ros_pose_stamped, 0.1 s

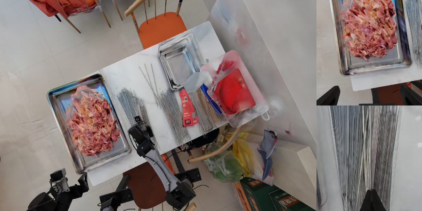R 388 -63 79, 30 5 -95, 9 -100 -2, 2. L 275 271 314, 44 -1 -90, -1 -100 1, 92. Camera 454 -176 1031, 5 -2 -100, -27 -96 0
right_pose: {position: {x: 0.3877, y: -0.0628, z: 0.0790}, orientation: {x: -0.987, y: -0.040, z: -0.155, w: 0.019}}
right_gripper: {position: 0.0020}
left_pose: {position: {x: 0.2754, y: 0.2706, z: 0.3143}, orientation: {x: 0.974, y: -0.004, z: 0.228, w: 0.005}}
left_gripper: {position: 0.0920}

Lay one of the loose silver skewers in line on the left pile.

right_pose: {position: {x: 0.3697, y: -0.0387, z: 0.0719}, orientation: {x: -0.985, y: -0.061, z: -0.161, w: 0.011}}
right_gripper: {position: 0.0000}
left_pose: {position: {x: 0.2753, y: 0.2705, z: 0.3143}, orientation: {x: 0.974, y: -0.004, z: 0.228, w: 0.005}}
